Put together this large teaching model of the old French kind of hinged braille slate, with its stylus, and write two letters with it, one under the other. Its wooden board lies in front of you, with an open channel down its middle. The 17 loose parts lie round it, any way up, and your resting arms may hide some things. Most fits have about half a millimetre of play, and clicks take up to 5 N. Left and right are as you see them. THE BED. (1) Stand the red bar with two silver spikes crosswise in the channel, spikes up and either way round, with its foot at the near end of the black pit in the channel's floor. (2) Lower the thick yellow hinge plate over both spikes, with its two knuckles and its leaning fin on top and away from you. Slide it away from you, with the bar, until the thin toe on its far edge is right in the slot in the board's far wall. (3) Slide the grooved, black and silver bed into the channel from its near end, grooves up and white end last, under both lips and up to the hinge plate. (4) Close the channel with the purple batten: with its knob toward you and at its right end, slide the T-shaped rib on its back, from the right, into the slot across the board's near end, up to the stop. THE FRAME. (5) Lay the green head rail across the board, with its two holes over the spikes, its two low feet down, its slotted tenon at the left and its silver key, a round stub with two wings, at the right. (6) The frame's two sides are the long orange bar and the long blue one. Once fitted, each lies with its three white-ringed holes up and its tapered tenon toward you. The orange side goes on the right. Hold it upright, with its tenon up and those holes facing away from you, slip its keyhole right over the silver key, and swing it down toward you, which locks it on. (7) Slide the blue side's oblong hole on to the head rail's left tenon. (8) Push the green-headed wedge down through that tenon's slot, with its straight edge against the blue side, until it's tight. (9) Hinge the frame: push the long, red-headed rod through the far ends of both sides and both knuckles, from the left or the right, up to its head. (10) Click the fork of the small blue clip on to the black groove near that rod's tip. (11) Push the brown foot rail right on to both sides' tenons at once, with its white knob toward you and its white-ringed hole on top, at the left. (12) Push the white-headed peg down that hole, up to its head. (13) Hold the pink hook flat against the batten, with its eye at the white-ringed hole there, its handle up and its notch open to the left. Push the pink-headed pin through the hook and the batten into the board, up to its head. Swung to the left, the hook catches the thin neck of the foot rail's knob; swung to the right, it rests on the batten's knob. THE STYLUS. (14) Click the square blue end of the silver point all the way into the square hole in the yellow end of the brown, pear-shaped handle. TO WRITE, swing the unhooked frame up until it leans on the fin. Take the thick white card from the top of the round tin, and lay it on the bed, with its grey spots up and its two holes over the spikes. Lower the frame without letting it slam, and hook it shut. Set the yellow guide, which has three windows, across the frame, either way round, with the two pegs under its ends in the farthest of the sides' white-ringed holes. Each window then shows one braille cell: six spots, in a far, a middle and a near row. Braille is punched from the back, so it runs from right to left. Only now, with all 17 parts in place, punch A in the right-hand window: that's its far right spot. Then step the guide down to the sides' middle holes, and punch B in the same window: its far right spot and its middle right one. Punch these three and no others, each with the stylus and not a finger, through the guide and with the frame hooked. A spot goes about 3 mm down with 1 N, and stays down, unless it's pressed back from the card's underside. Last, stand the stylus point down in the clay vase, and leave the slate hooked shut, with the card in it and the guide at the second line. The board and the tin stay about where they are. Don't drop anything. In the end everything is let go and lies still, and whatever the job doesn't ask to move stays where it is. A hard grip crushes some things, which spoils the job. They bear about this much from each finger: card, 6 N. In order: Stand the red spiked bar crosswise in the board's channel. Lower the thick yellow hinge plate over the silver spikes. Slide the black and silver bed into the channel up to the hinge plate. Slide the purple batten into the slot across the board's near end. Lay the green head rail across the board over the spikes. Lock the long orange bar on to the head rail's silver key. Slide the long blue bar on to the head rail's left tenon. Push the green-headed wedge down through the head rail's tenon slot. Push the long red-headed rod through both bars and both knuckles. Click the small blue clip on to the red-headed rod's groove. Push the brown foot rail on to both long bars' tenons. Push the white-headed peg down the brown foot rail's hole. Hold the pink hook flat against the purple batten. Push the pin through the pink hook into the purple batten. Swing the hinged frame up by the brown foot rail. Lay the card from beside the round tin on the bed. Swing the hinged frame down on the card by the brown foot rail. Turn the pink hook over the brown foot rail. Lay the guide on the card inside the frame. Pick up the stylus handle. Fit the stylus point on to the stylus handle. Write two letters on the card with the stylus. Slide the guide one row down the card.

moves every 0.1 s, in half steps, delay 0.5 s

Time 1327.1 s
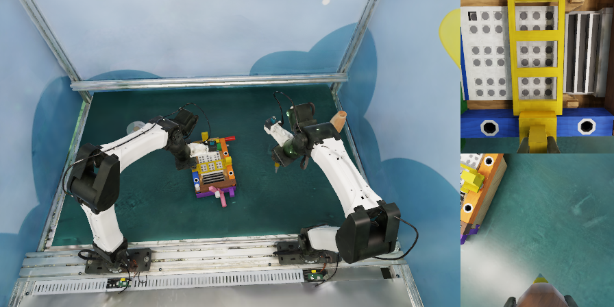C558 R537695367474590534579500561034 L467718370525597505523499403012

L496502500
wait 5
L500506496
L499510492498500502490
L499508492
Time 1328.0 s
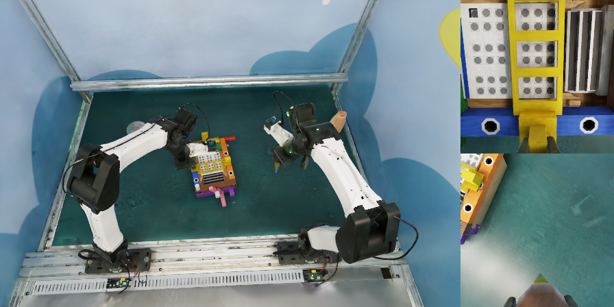C558 R537695367474590534579500561034 L466718370525597505523499403012

L499510494
L499516494
L499516494
L502512496500500504490
L500500500500500500490
hold
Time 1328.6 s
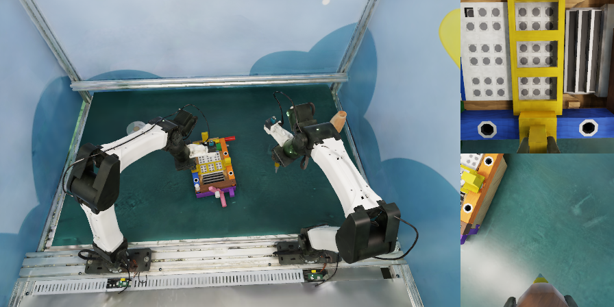C558 R537695367474590534579500561034 L466719370525597505523499403012

L500498500
hold
hold
L500500500
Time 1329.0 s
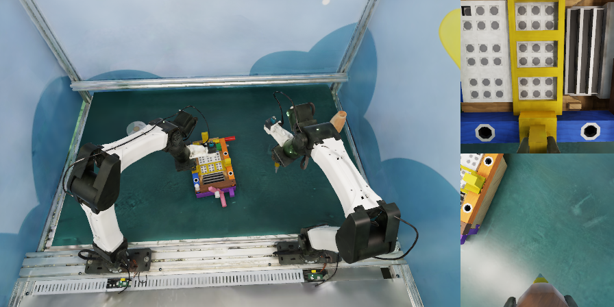C558 R537695367474590534579500561034 L466720370525597505523499403012

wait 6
L500496504502500500514
L501492506504500500509
L501492506504500500506
L501492506
R491480507504498502490 L503470512508500497500
R482460516506494501490 L506446517513500492500
R453438529508486503490 L502434516513500492500
R430422540509480505490 L497426512511500495500
R392430542507470505490 L490422503511494491500
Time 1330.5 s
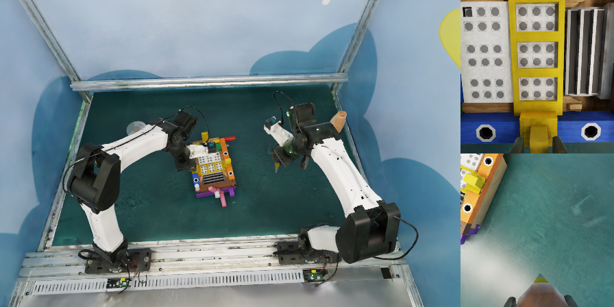C558 R537695367474590534579500561034 L467720370526597505523499403020

R372442540505464506490 L485422496508490485500
R347466535505460508490 L486420500517480468500
R337482532507460509490 L489422505521470453500
R343508521507462509490 L493432509527466439500
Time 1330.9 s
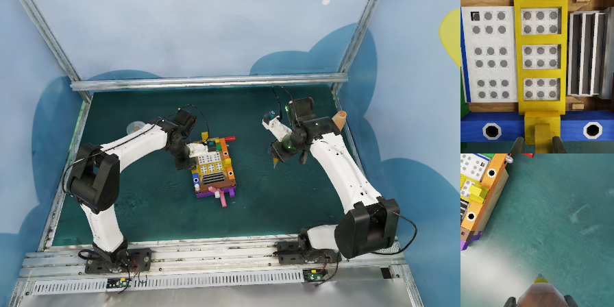C558 R533689371472589536578499563034 L467718371526596506523500403020

R349520519509466511490 L502432522534464426500
R386538511507474509490 L506434521538468421500
R412546504505480508490 L508428521541472419500
R446534504507488507490 L508424513546480422500
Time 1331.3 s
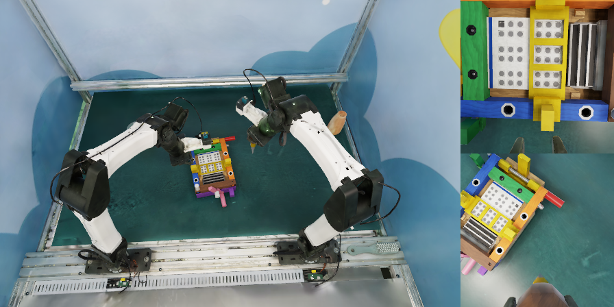C558 R512683378464588532564499577034 L464710371534593512528503404020

R468530502505492506490 L505422506548486424500
R482522500504496504490 L502428496549492430500
R486516500502496504490 L499432490549496436500
R488514497 L501446488545500449500
